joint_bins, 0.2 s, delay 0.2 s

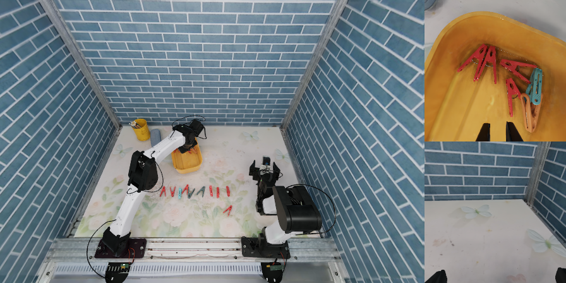R joints 1 89 10 71 13 -4, 359 -341 128, 97 -22 -13, -20 -97 11, 92. L joints -32 142 133 -65 -26 -68, 495 80 89, 44 23 -87, 60 -79 9, 15. Camera -127 -67 879, 64 -1 -77, 0 -100 1

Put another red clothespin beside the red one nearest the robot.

128 128 128 128 128 128 255 128 128 128 128 128 128 45
